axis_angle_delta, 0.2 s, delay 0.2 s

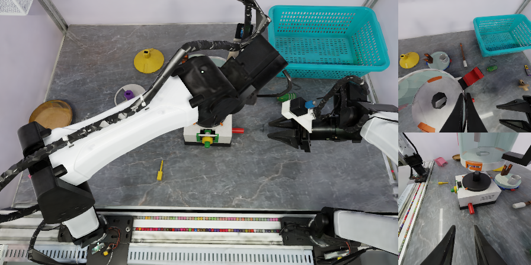R 248 -178 122, 16 88 -44, 98 -21 -7, 30. L 331 -73 232, 68 -19 -70, -24 -97 4, 7. Camera 5 -2 693, 38 3 -92, 1 -100 -3

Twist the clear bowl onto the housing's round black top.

right gripper: 3.1
left position: -0.5 1.4 -2.2; rotation: 0.87 0.45 0.20 7.4; gripper: 0.0
